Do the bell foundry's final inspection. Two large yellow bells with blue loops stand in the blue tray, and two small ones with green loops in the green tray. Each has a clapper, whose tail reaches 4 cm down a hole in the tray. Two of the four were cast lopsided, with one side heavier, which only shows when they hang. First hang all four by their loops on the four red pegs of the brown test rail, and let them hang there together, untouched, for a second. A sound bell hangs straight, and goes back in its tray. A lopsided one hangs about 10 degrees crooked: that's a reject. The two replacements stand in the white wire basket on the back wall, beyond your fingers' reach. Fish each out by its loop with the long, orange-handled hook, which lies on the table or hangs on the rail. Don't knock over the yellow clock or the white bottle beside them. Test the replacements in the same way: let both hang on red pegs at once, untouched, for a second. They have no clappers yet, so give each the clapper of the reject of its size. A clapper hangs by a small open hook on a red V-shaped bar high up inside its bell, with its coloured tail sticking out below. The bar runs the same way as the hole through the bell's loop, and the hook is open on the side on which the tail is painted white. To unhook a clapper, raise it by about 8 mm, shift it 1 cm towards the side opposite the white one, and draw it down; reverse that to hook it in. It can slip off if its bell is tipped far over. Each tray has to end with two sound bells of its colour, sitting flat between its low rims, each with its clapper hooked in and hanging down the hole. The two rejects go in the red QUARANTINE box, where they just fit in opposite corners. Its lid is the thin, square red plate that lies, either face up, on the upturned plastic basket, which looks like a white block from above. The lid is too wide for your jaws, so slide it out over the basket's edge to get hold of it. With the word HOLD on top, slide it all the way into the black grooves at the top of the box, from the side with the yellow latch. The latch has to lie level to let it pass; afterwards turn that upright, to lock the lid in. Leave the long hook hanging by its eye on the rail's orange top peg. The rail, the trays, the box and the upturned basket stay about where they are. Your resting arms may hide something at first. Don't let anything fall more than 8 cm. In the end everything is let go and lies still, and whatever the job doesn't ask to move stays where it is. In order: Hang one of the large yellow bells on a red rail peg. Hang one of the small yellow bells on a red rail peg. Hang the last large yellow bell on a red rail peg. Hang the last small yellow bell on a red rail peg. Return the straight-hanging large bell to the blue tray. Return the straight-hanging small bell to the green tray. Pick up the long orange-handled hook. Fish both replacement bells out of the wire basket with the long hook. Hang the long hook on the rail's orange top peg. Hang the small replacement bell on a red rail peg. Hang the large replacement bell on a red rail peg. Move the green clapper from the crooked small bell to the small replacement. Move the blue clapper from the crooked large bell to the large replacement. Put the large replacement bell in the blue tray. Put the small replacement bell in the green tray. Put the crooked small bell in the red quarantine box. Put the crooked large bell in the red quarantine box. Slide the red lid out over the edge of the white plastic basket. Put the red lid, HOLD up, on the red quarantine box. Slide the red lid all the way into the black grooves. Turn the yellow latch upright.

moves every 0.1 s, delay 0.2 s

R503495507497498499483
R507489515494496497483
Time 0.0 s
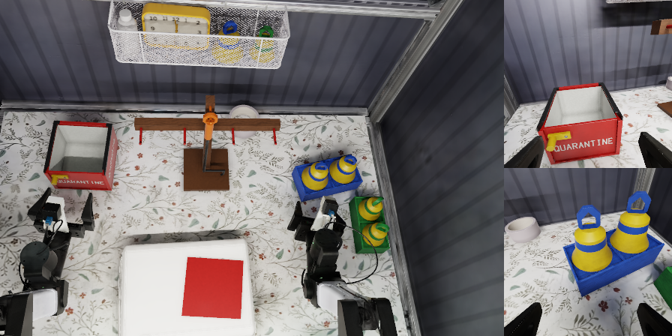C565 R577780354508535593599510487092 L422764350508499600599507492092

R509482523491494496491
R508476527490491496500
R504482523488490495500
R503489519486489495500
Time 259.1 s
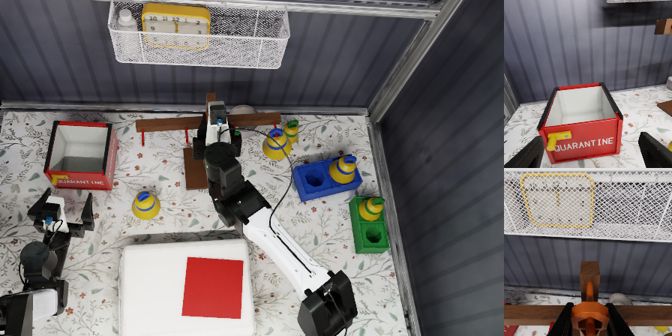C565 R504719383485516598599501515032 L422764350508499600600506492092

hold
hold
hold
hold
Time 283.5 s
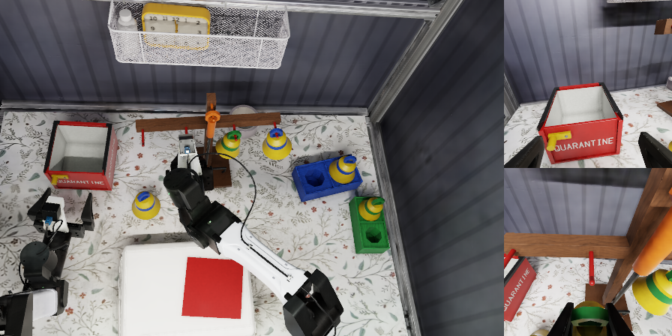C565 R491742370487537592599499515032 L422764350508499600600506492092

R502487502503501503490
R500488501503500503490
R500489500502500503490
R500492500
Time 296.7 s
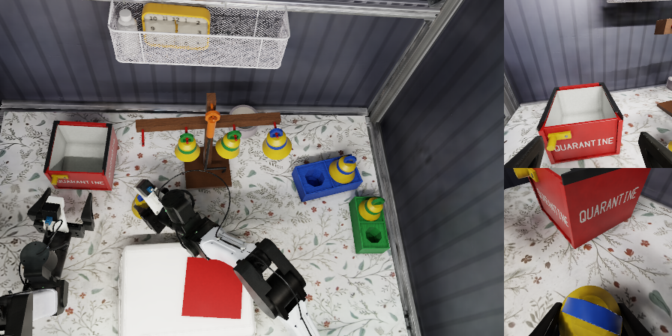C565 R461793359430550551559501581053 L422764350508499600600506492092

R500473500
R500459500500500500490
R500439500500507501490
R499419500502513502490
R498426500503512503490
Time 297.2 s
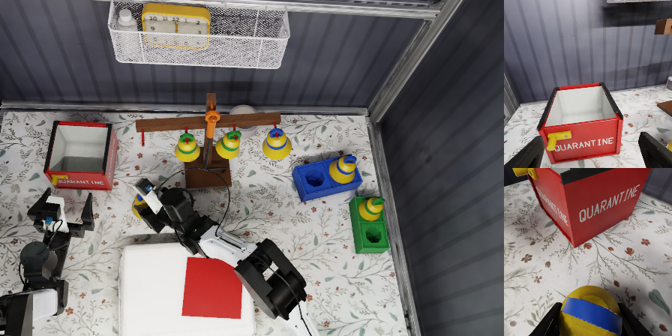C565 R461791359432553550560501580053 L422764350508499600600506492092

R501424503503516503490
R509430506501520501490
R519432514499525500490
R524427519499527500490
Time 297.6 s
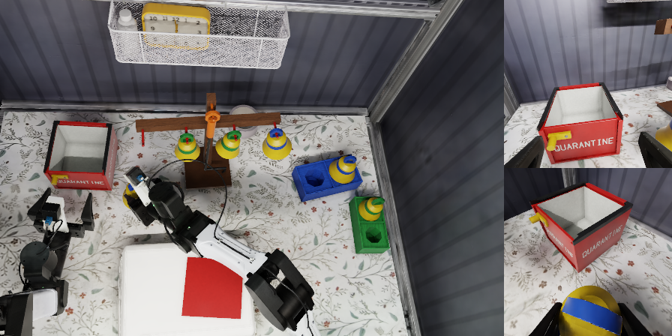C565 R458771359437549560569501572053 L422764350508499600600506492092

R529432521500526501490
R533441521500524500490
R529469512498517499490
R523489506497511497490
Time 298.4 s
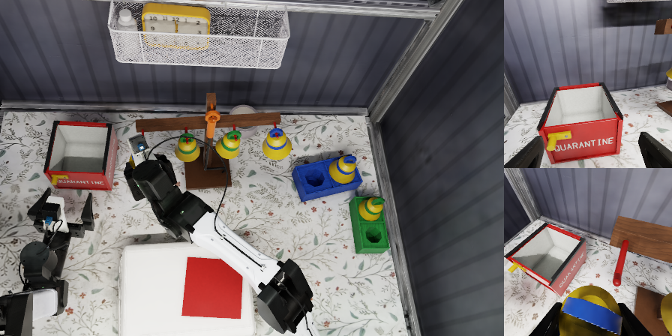C565 R463749366456550575587502549053 L422764350508499600600506492092

R508494503
R505492502
R503492501
R501492499
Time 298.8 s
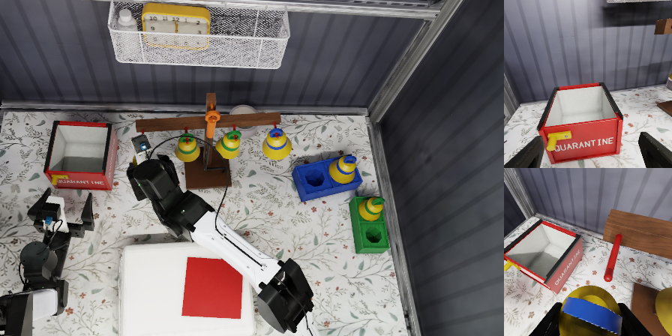C565 R465749367459551576588501547053 L422764350508499600600506492092

R500492499
R500492499
R500492499
R500492499
R500493499
R500494499
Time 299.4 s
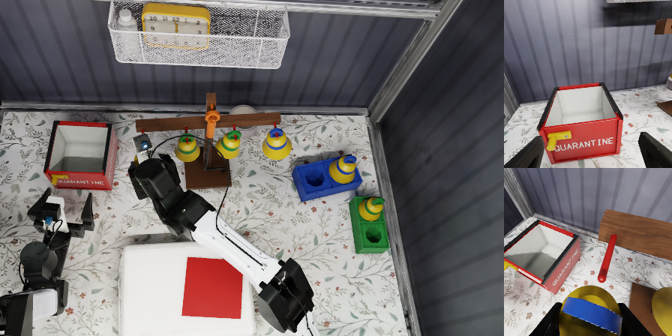C565 R466749368459551576588501547053 L422764350508499600600506492092

R500497500
hold
hold
hold
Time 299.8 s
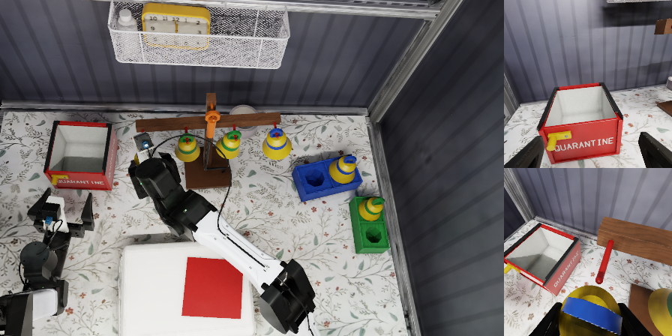C565 R466747367459550576588501547053 L422764350508499600600506492092

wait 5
R497501502500501499490
R496501503501502499490
R497502507
R500510510499503498490
R499513513499502498490
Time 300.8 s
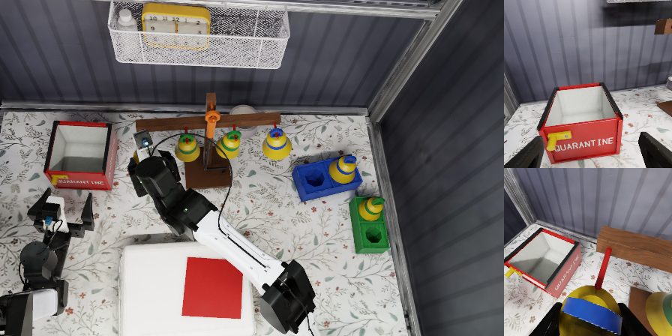C565 R466744368458548577589502547053 L422764350508499600600506492092

R498513514
R498513515
R499512516
R499513517
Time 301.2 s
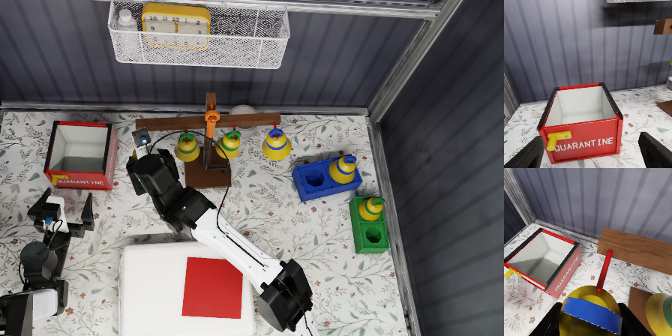C565 R465745369459549577589501546053 L422764350508499600600506492092

R500514519
R500515520
R501515520
R502515517
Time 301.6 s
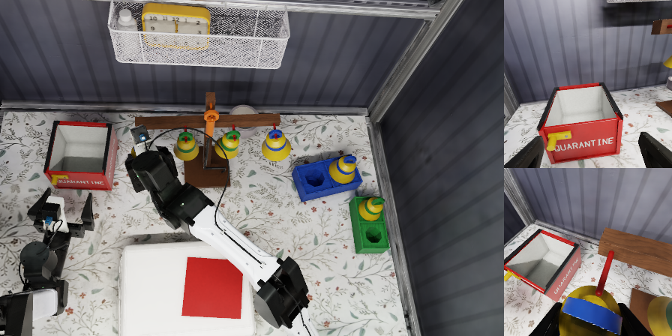C565 R464745371459549577589502546053 L422764350508499600600506492092

R502515516
R501515515
R499516515
R498517515
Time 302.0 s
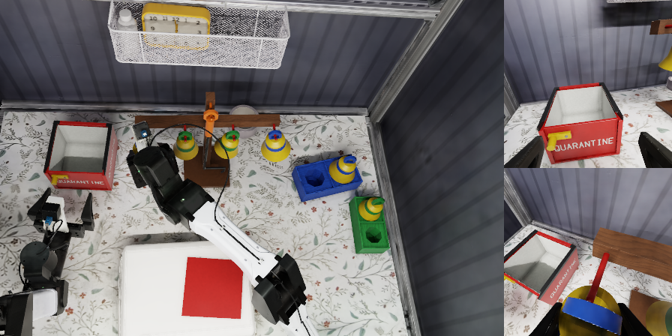C565 R464747374459550577589502546053 L422764350508499600600506492092

R498517512
R497517508
R497515507
R497516507
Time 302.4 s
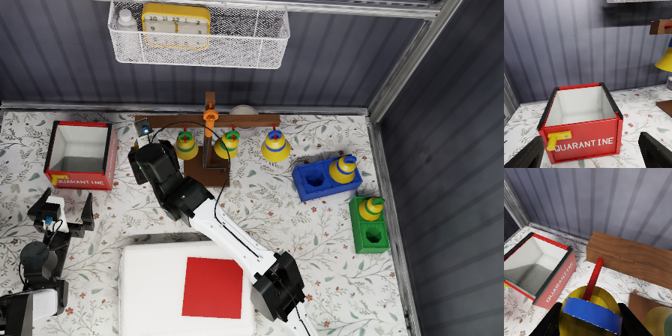C565 R465747376460549577589502545053 L422764350508499600600506492092

R497515507
R497515507
R497514505
R498512502
R499508499
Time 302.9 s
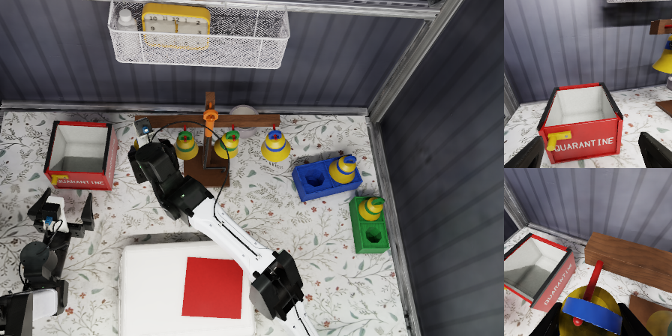C565 R464749378460548578589502545053 L422764350508499600600506492092

R499507498
R500506498
R500506498
R501506499
R501506499
R501506499
R501506498
R501506498
R501505499
R501506499
R501505499
R501505499
R501505499
R501505499
R501505499
R501505499
R499503498
R497501497
R497500497
R497498498
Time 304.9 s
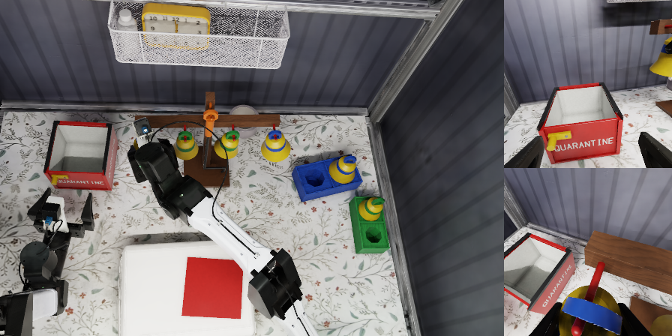C565 R464750378460548578589501545053 L422764350508499600600506492092

R497497498
R497497498
R499496501
R500496504
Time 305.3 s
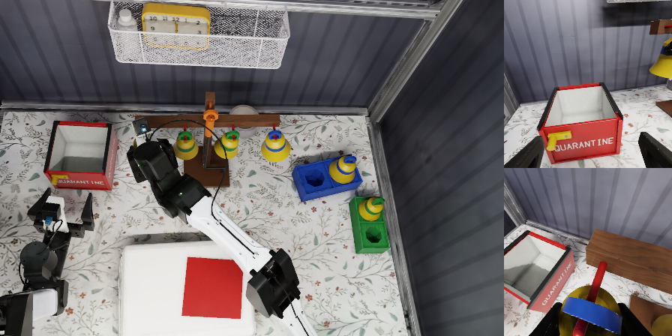C565 R464750378461550577589501545053 L422764350508499600600506492092

R499496506
R499495507
R498493506
R498492507
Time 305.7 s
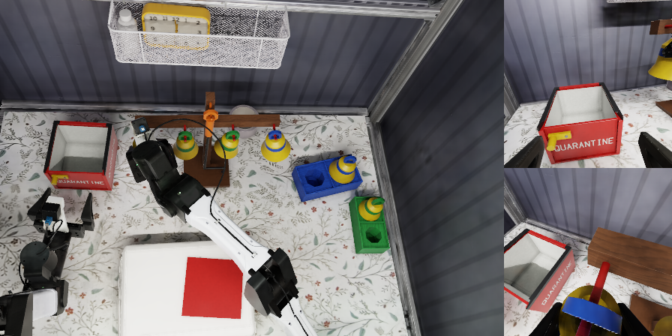C565 R463751379461551577589500545053 L422764350508499600600506492092

R498492506503500502490
R498492505503500502490
R498494503503500502490
R498495503503500502490
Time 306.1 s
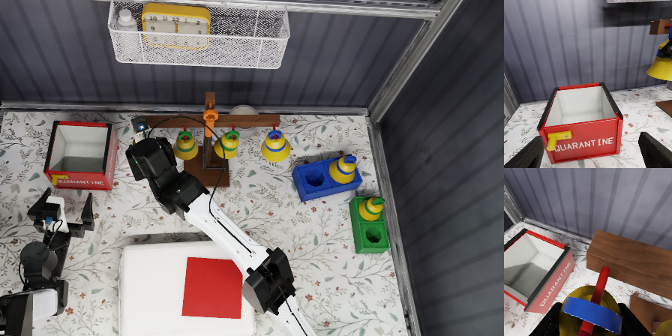C565 R463751380462552576589500545053 L422764350508499600600506492092

R498497503503500502490
R498499503503500502490
R498499503503500502490
R499499502
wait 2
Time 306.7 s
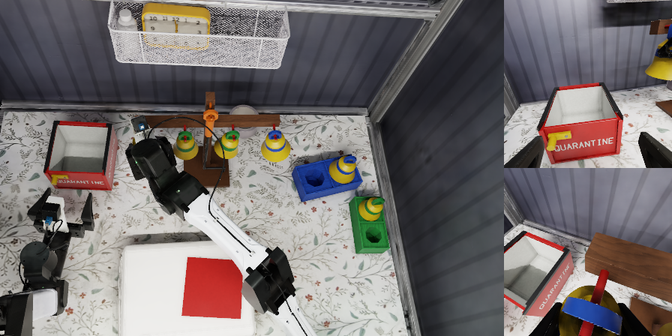C565 R463751380462550578590500544053 L422764350508499600600506492092

hold
hold
hold
hold
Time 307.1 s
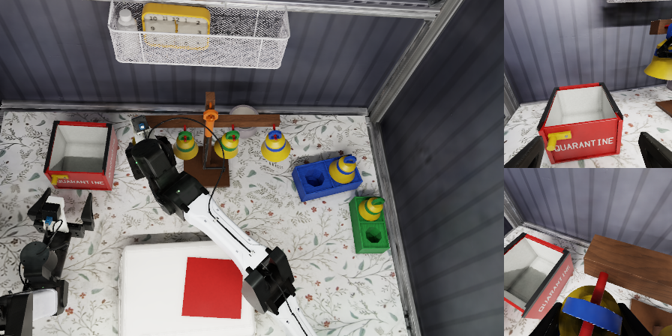C565 R463751381462549578590500544053 L422764350508499600600506492092

hold
hold
R500500498499499500522
R500500498499499500522
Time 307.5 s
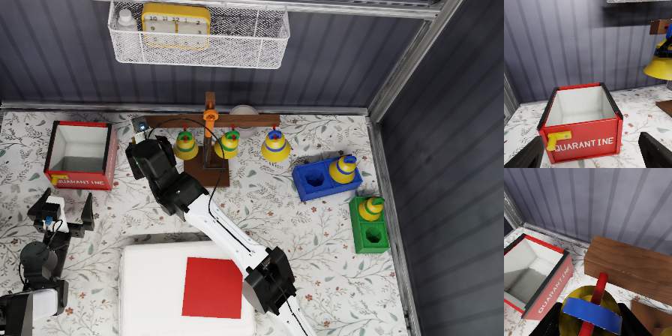C565 R463751381461548579590500544053 L422764350508499600600506492092

R500499498499500500520
R499489502502501502500
R498482505504501504500
R498480506505501505500
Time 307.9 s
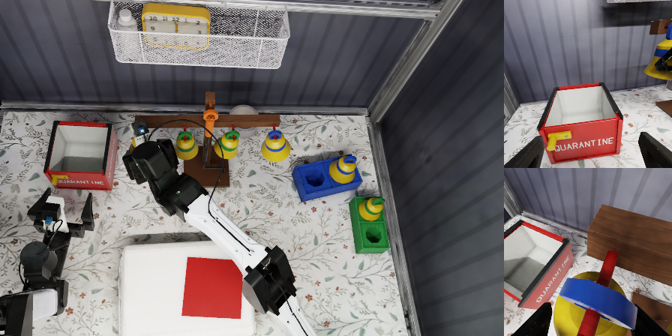C565 R463756379462554575589499546073 L422764350508499600600506492092

R498483505504501504500
R501482493504501503500
R505479482503500503500
R512475471
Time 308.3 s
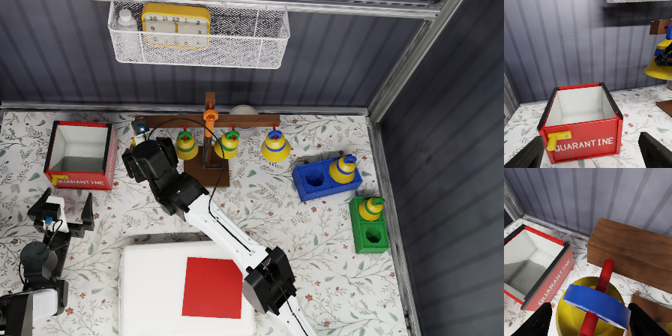C565 R463753380461551576589500546073 L422764350508499600600506492092

R515465464503501503500
R509464473504501504500
R514472473506504504500
R521486473507506504500
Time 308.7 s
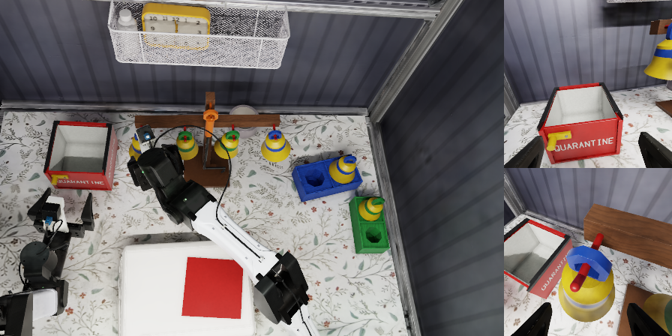C565 R468748371460552576588499547073 L422764350508499600600506492092

R522499477505506501500
R523500482508508503500
R524497487512510506500
R532504484514512506500
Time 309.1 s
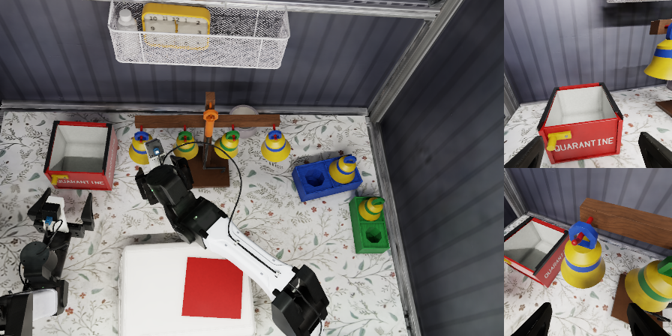C565 R474747364463549579590498544073 L422764350508499600600506492092

R534503484515513507500
R534499485517514508500
R534496485518514508500
R535495485519514508500
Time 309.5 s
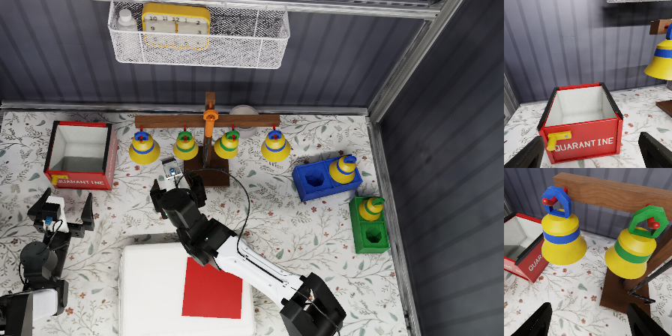C565 R485755358471541586594495534073 L422764350508499600600506492092

R534495485518514508500
R525490490515511507500
R522489491513509507500
R520489491512508506500
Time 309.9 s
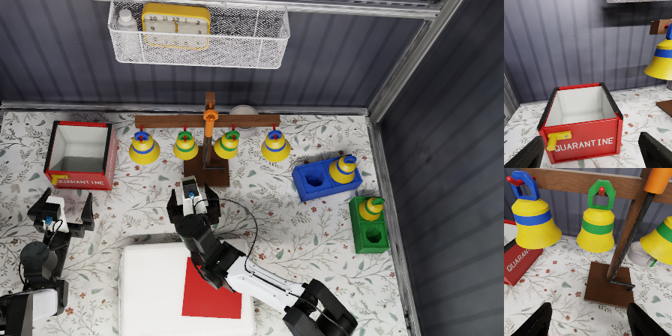C565 R495759354480529594597495523073 L422764350508499600600506492092

R521495489510508505500
R517497490508507503500
R515497490507506503500
R513497491507505502500
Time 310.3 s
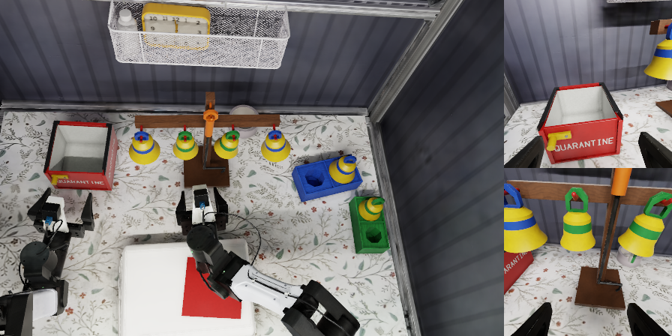C565 R500759352485520597599498516073 L422764350508499600600506492092

R513499491506504502500
R512500491505504501500
R511502491504504501500
R511503491503504501500
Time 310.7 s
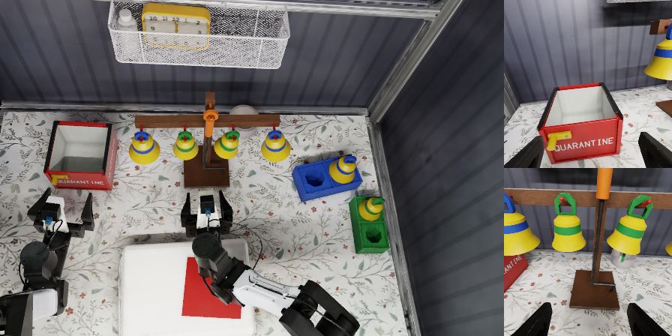C565 R503759351488514598599499513073 L422764350508499600600506492092

R510504492503503500500
R508504493
R505504494
R504504495
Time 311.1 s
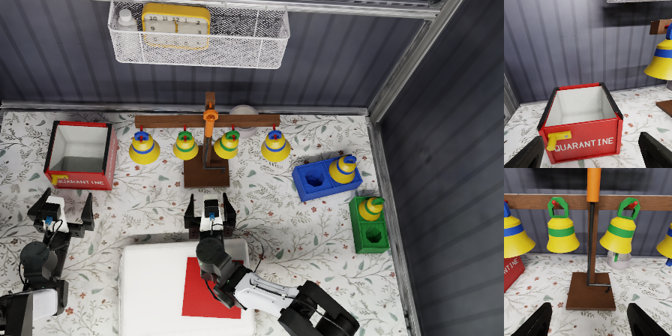C565 R505758350490511599599500510073 L422764350508499600600506492092

R503506495
R503507495
R503506496
R502504497
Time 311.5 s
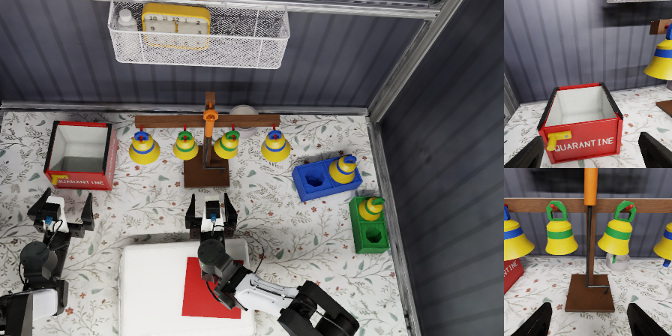C565 R506758350490510599600500510073 L422764350508499600600506492092

R501502499
hold
hold
hold
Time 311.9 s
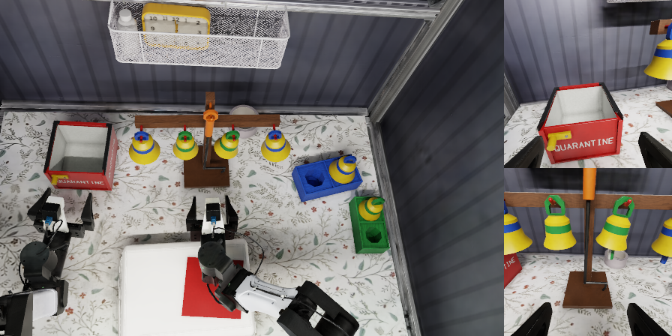C565 R506759349491510599600499509073 L422764350508499600600506492092

hold
hold
hold
hold
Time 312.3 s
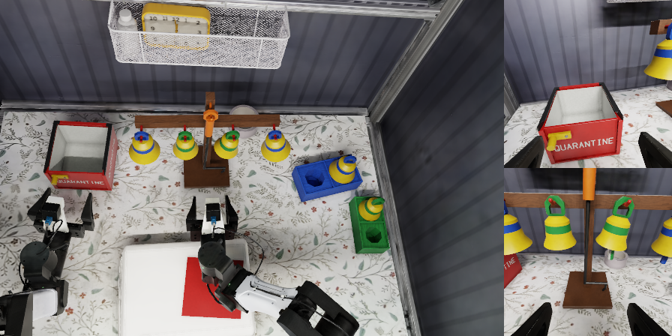C565 R506759349491510599600499509073 L422764350508499600600506492092

hold
hold
hold
hold
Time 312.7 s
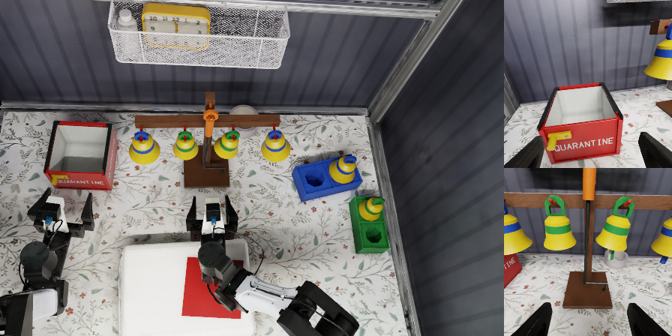C565 R506759349491510599600499509073 L422764350508499600600506492092

hold
R508506511501500500460
R516511522503500501460
R515512520503500500477
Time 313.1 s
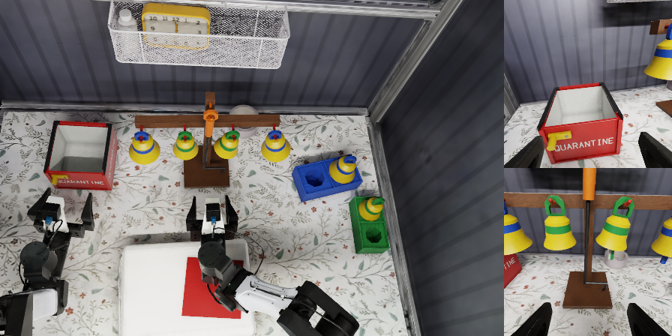C565 R506759349491510599600500509055 L422764350508499600600506492092

R516514524503499500500
R511510522505498501500
R510508523506497502500
R510508522505497502500
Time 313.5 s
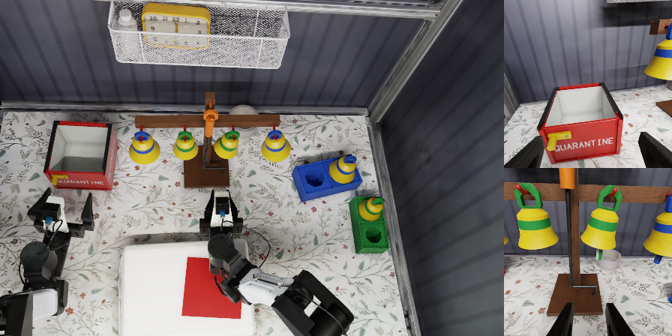C565 R512764356493508599600499507032 L422764350508499600600506492092

R506502517505497502500
R503498513505496502500
R501498512504497502500
R501500512504497501500
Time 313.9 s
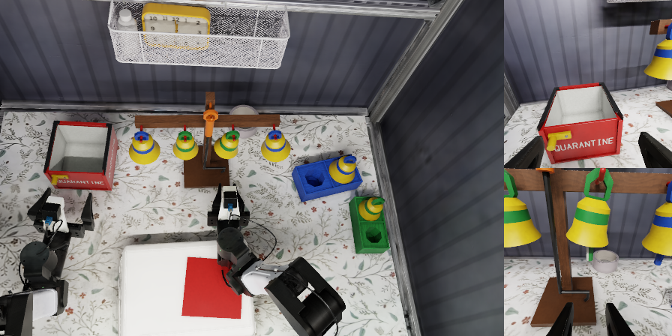C565 R517768362494505600600500506032 L422764350508499600600506492092

R502501512503498501500
R502500512503498501500
R501497512503498501500
R501497512504498502500
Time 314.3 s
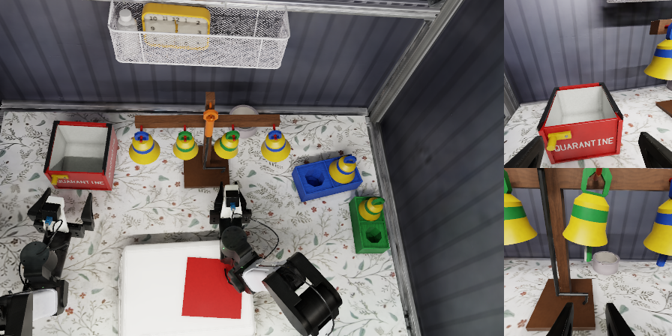C565 R518769364493504600600499507032 L422764350508499600600506492092

R500497510503498501500
R499498508502498501500
R497496506
R497496506
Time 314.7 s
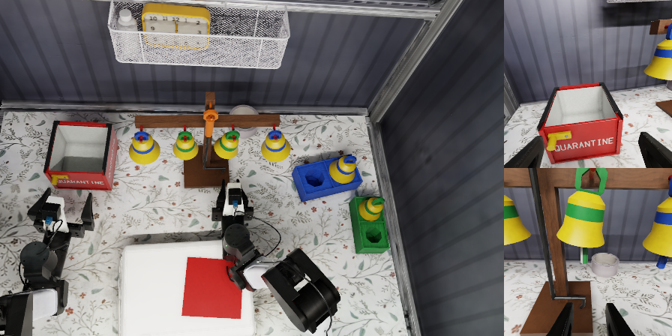C565 R519770366492502600600500508032 L422764350508499600600506492092

R498496506
R498496506
R499497504
R499500502
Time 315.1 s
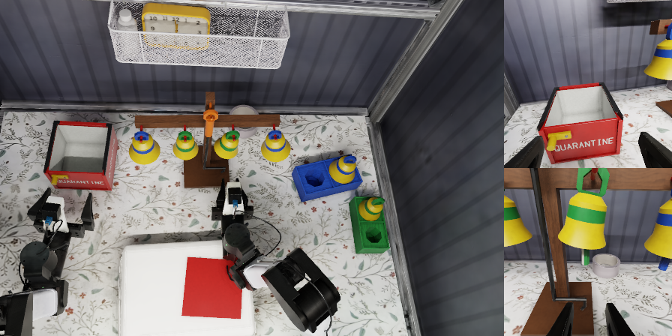C565 R518769366491501600600500509032 L422764350508499600600506492092

hold
hold
hold
hold
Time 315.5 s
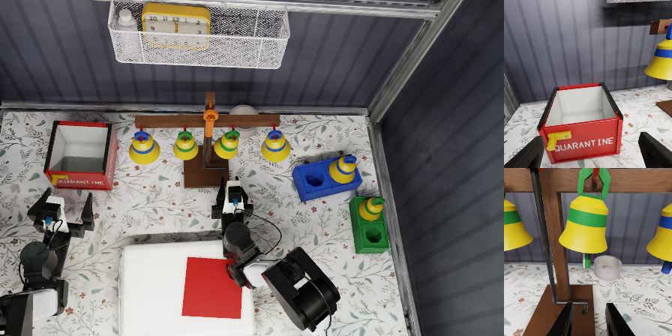C565 R518769367491501600600501509032 L422764350508499600600506492092

hold
R499499513
R498498525
R498499524
R498504521
R497509517497499498500
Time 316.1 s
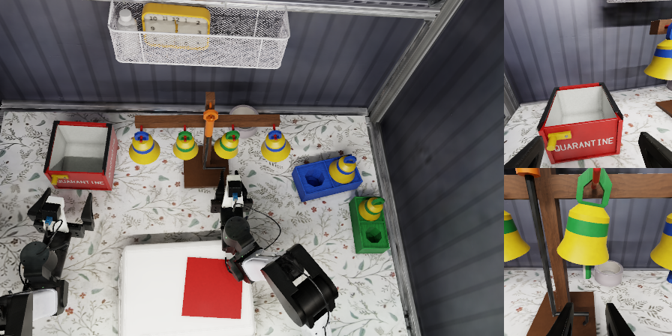C565 R518766373492498600600503508032 L422764350508499600600506492092

R495510518497499497500
R496510515497499497500
R498508513497499498500
R499507511497499498500
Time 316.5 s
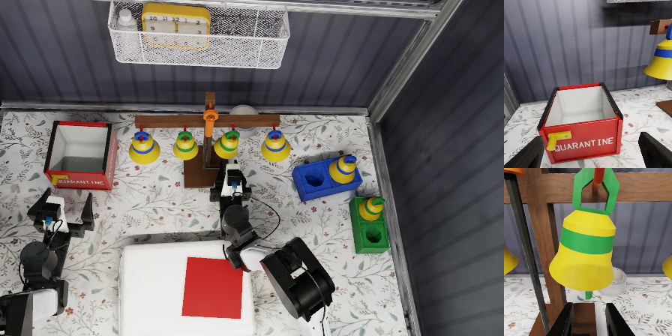C565 R517766379491497600600502509032 L422764350508499600600506492092

R498507510497499498500
R498508509496499498500
R498508508496500498500
R498508508496500498500
